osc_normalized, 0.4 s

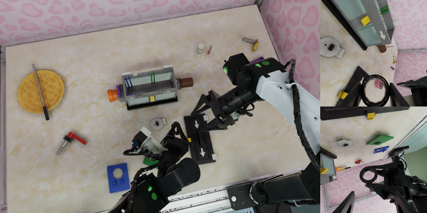R 256 -139 159, -22 79 -57, -96 -7 28, 59. L 250 -64 130, 82 -33 -46, 30 -44 85, 41. Camera 156 3 767, 27 -6 -96, -21 -98 0

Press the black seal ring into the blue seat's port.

[0.000, 0.000, 0.000, 0.000, 0.000, 0.000, -0.26, -0.005, -0.020, 0.001, -0.015, 0.002, -0.013, 0.36]
